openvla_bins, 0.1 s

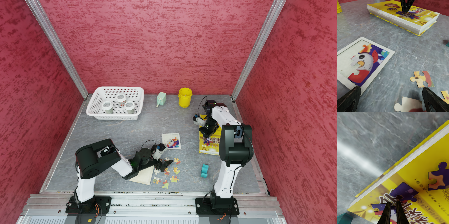R 228 145 928, -1 65 76, 76 -49 43, 7. L -8 250 889, 77 -11 63, 55 62 -56, 93. Camera 866, 1 -63 -78

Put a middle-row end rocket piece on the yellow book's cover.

132 130 130 128 126 125 0 128 128 128 128 128 128 254
